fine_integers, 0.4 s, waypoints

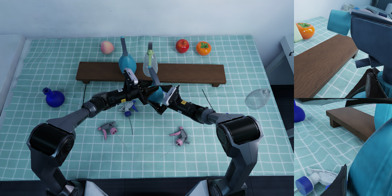R 391 -43 113, 54 81 -22, 83 -56 -1, 81. L 393 -41 191, 39 -91 -14, -88 -41 25, 28. Camera 22 -18 857, 43 1 -90, -1 -100 -2
39098,-4317,11323,-18332,-9683,-14623,8062,39303,-4074,19111,16941,-8363,12405,2752

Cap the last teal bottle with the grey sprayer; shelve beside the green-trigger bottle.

39014,-4160,11348,-18323,-9626,-14717,4014,38252,-3093,17931,16870,-8691,12189,0
